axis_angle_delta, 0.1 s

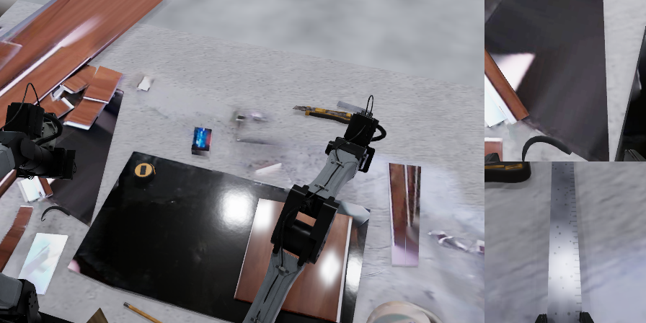R 655 -363 43, 67 -5 -74, -11 -99 -3, 22. L 327 312 139, 44 13 -89, 25 -97 -1, 82. Camera -194 -309 1035, 59 18 -79, 29 -96 0

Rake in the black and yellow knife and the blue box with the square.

right position: -1.1 1.6 0.8; rotation: 0.08 1.00 -0.04 2.3; gripper: 0.0
left position: 0.0 0.0 0.0; rotation: 0.90 -0.39 0.21 0.1; gripper: 8.2
